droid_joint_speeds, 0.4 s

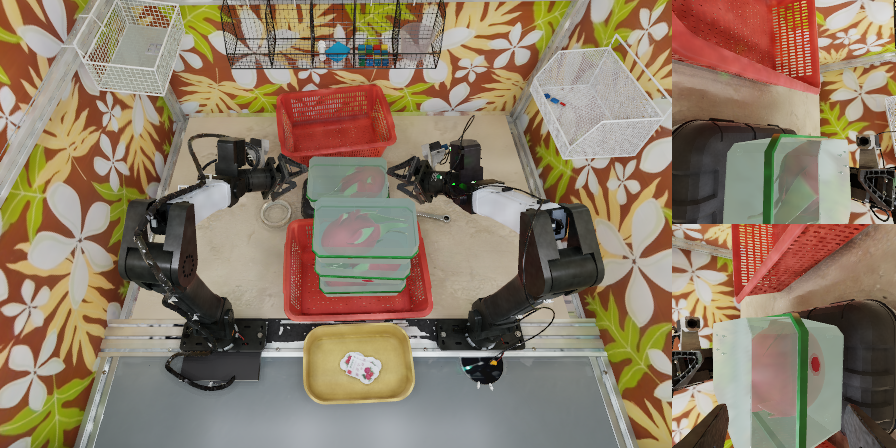R joints 10 89 47 4 -45 49, 362 -122 147, 43 79 -44, -2 -48 -88, 71. L joints -6 92 50 0 50 -44, 372 135 147, 39 -81 -43, -1 -47 88, 73. Camera -185 27 887, 49 1 -87, 0 -100 -1

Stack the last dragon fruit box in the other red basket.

[0.18, 0.06, 0.00, 0.16, 0.14, 0.14, 0.22, -0.16, 0.02, -0.02, 0.15, -0.10, -0.13, 0.22]
